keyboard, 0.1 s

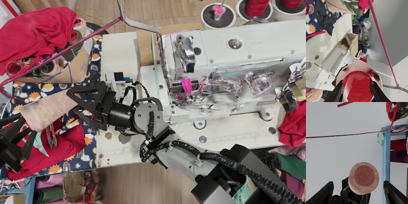R -189 420 183, -95 -21 24, -23 97 -7, 79. L -276 405 129, 38 35 86, -5 -92 40, 39. Camera 649, -1 92 40, 100 1 0

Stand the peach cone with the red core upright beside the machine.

R> a3 r1 w1 L> x39
